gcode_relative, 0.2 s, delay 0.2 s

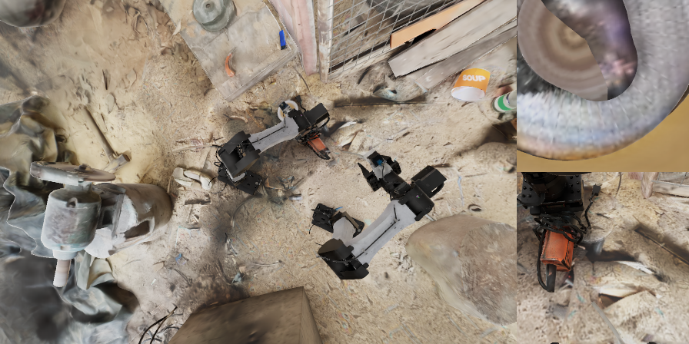R 251 -203 217, 36 68 -64, 88 -47 -1, 50. L 303 63 28, 13 10 -99, 90 -44 7, 54. Camera 167 -50 1118, -11 18 -98, 39 -90 -21

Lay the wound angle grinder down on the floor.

T1 G91 G1 X0.0 Y0.0 Z0.0 A0.0 B0.0 C0.0 S49.9
T2 G91 G1 X0.4 Y-0.6 Z-0.9 A0.0 B0.0 C0.0 S19.0
